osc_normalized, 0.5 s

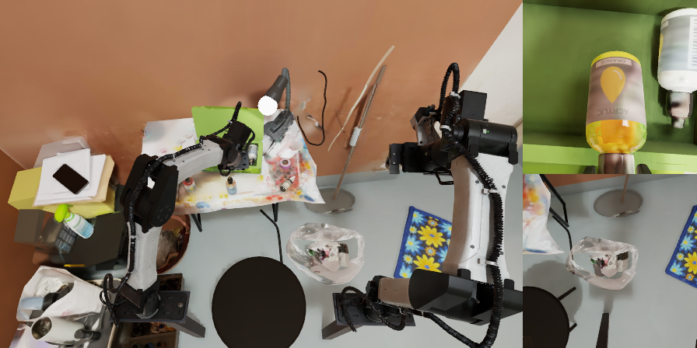R 274 -361 312, 47 -1 -88, -4 -100 -1, 94. L 463 94 67, 49 -1 -87, 3 -100 3, 23. Camera -136 -17 855, 57 2 -82, 2 -100 -2

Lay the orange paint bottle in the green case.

[0.000, 0.000, 0.000, 0.000, 0.000, 0.000, -1.00, 0.036, -0.015, -0.106, 0.010, -0.020, -0.037, 0.72]
